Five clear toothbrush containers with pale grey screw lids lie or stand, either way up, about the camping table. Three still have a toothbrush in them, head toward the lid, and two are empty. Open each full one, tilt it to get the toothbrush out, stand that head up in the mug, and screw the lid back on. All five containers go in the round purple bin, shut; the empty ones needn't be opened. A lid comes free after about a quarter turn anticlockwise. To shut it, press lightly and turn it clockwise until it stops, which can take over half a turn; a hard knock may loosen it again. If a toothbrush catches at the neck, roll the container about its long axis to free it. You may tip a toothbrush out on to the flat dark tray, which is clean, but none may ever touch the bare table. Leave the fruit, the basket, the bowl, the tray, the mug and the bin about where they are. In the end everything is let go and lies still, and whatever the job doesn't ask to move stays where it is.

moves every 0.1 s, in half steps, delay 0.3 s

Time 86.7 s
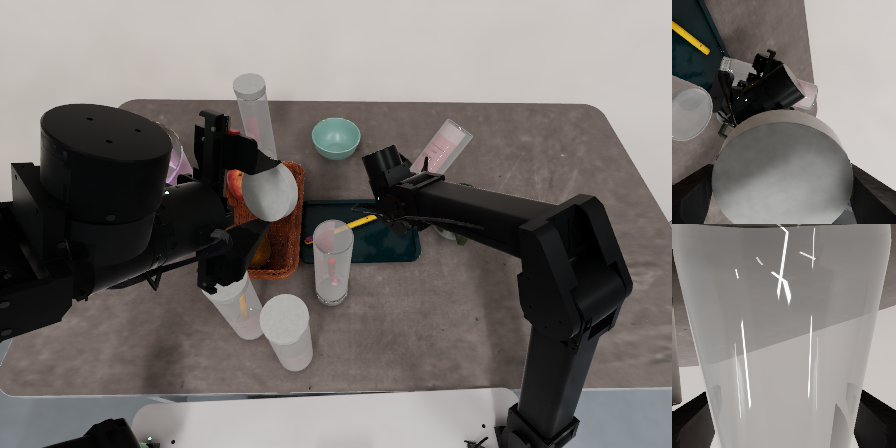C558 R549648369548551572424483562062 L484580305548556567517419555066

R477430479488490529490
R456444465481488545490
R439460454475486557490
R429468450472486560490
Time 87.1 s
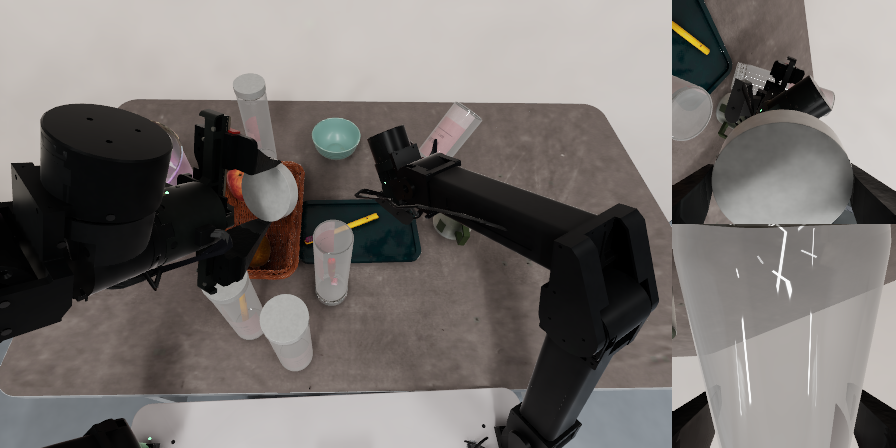C558 R548633368542554573423478560062 L484580305548556567517419555066

R425472446472486560490
R423470445472486560490
R419466443470486562490
R417464443470486562490
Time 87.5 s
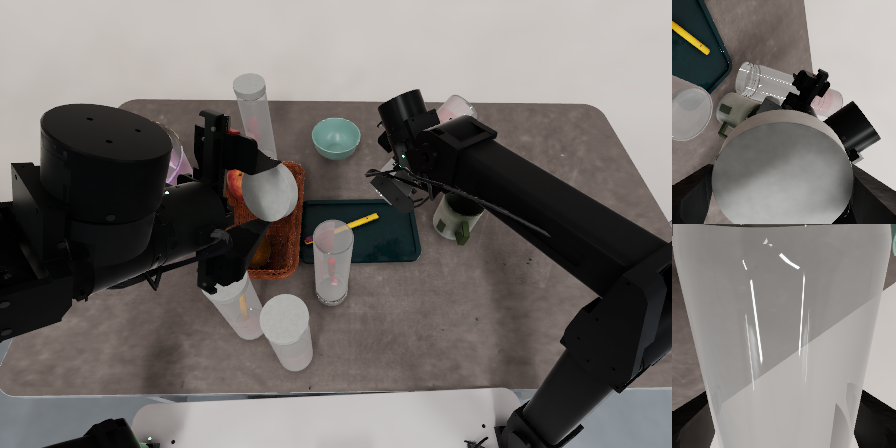C558 R537624361513574566429461558062 L484580305548556567517419555066

R417462441468488560490
R417458439466488560490
R414454433464486560490
R414454429464484560490
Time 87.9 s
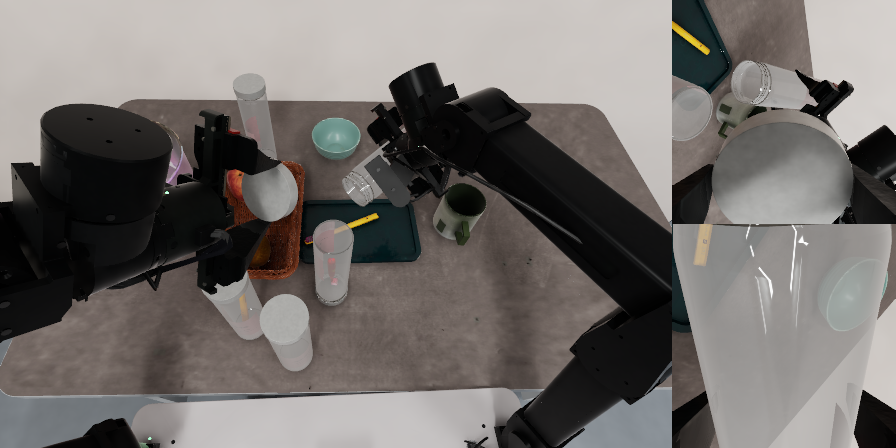C558 R523617352480582553441447561062 L484580305548556567517419555066

R418452431465484556490
R422450435465484552490
R439458448472488540490
R452470459478490531490
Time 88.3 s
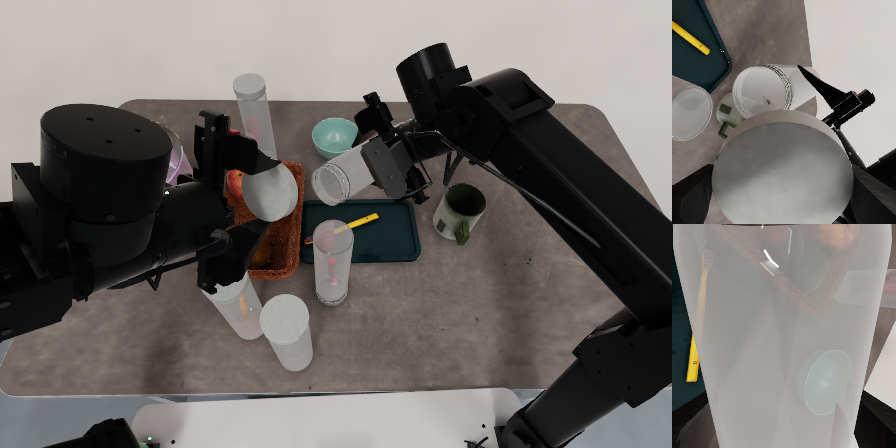C558 R509609341448578534455441567062 L484580305548556567517419555066

R473484476485496517490
R485488487491498512490
R492492494496498508490
R492494496498498506490
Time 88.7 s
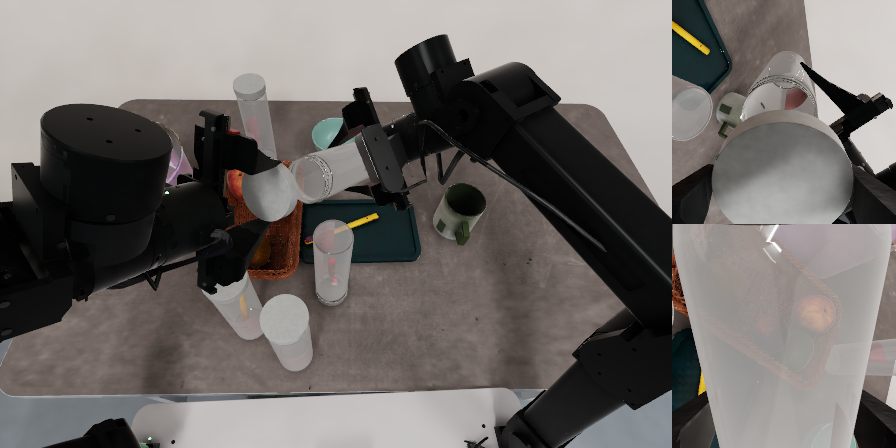C558 R501604334433571521462443572062 L484580305548556567517419555066

R492492496498498506490
R494492496498498506490
R494494496
R498496498
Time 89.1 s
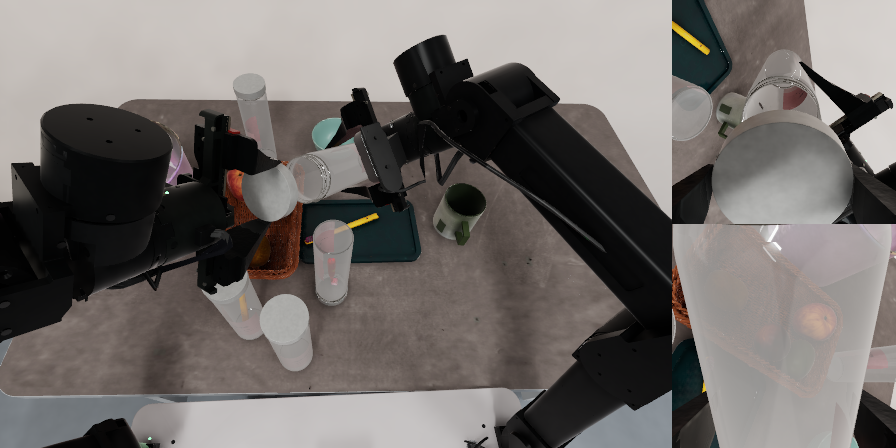C558 R501604334433571521463443573062 L484580305548556567517419555066

hold
hold
hold
hold
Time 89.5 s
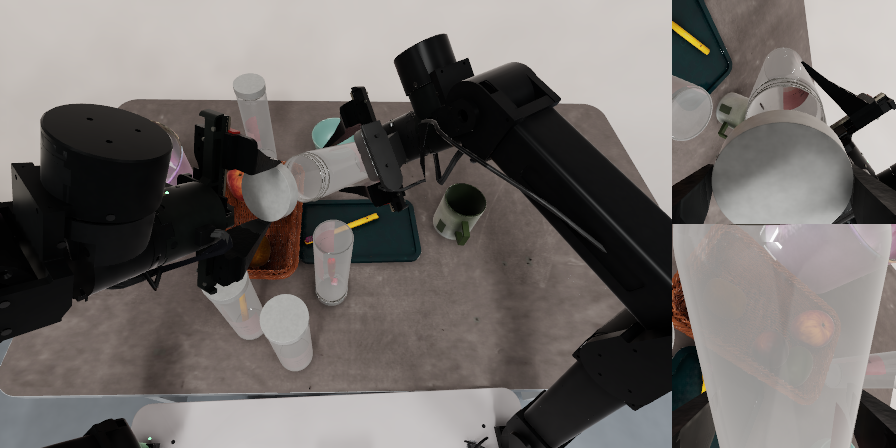C558 R500603333431570520463443573062 L484580305548556567517419555066

L509508515500500500506
L518518527
L528526542500498500500
L531530546
L528524542
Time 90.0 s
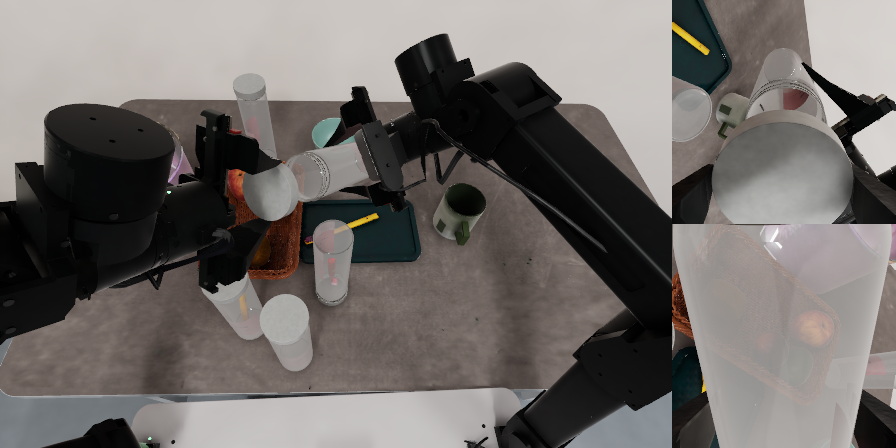C558 R500603333431570520463443573062 L485582308547557568517419556066

L524520533
L521512525
L517512521
L511512517
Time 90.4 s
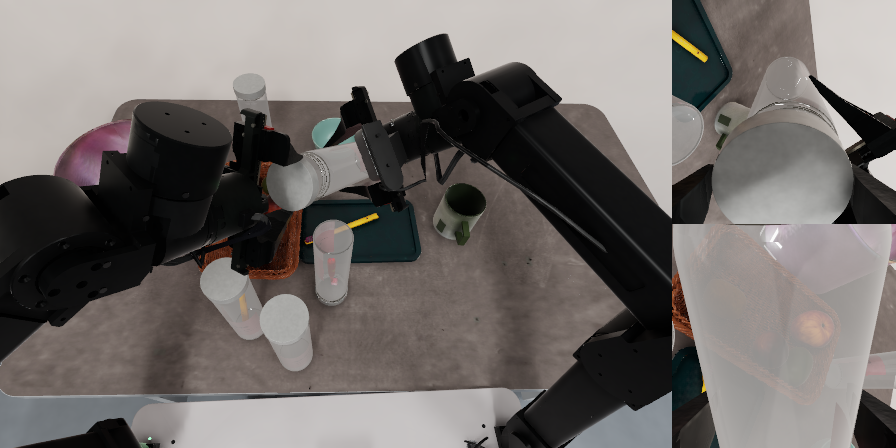C558 R500603333431570520463443573062 L490588315546557568517419556066

L509510515
L505506510511512517500
R494498496 L504506506522524531500
R494496496 L502504504541548560500
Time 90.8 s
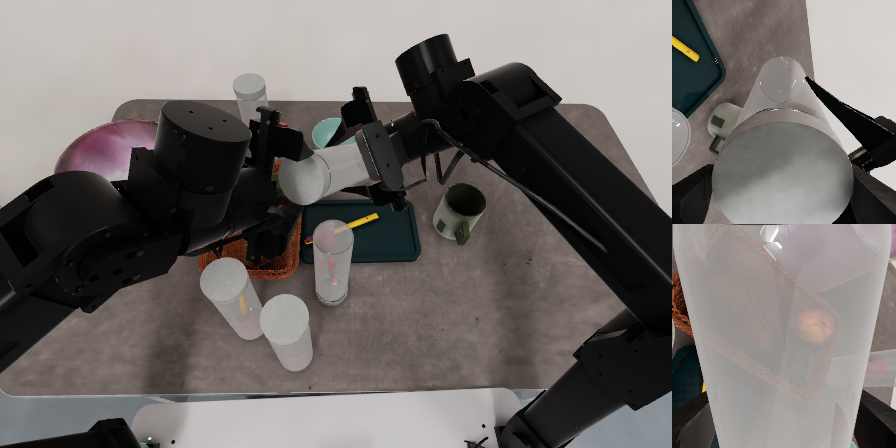C558 R501603334432570520463443573062 L492589318547557568517419556066

R494498496 L500502504555566581500
R496498498 L500504504565576594500
L500506504566578598500
L498504504568578600500
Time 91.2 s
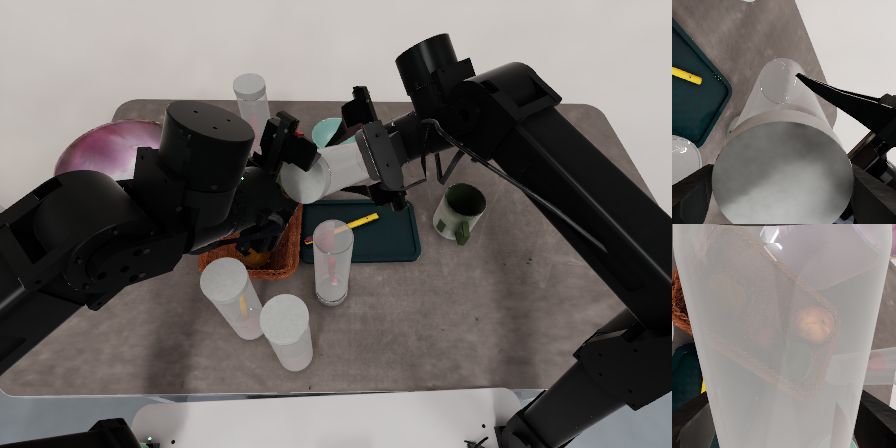C558 R501603334431570521464443573062 L492590318546556569553420529066

L498504504568578600500
L500506506568578600500
L500504506566578600500
L500504506557566583500
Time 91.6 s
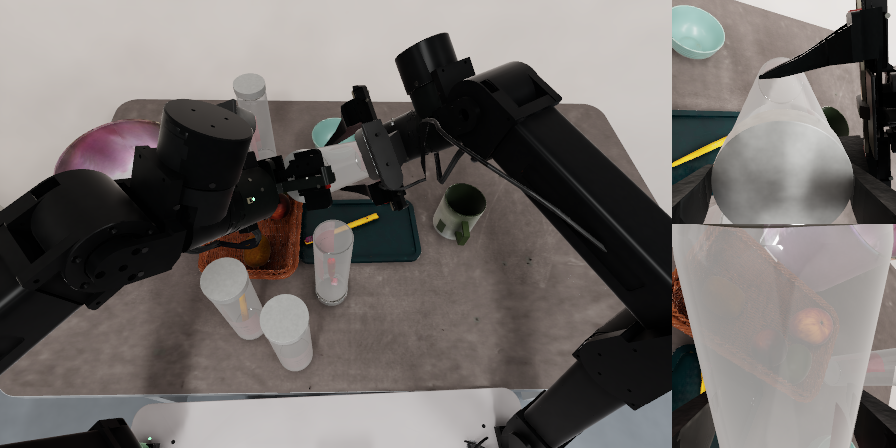C558 R500603334431570520464443573062 L491590319546555569588466468066

L500504504546554569500
R500502496 L500504502524530537500
R502506494 L500504500507510512500
R502506494 L502502498
